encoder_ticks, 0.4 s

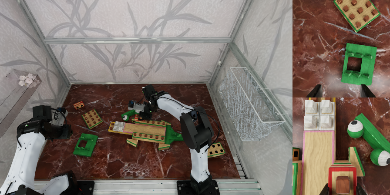R joints 30 115 89 -44 -24 -47, 360 -18 110, 7 51 -86, 99 -15 -1, 31. L joints 17 59 53 -60 6 15, 229 355 174, 42 2 -91, 1 -100 -2, 50. Camera -130 -57 876, 64 0 -77, 0 -100 -1
2388,3355,3063,1543,1776,1518,31,2237,2720,2653,1367,2112,2220,50

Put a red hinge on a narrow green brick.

2392,3357,3049,1561,1785,1519,0,2237,2720,2653,1367,2112,2220,50
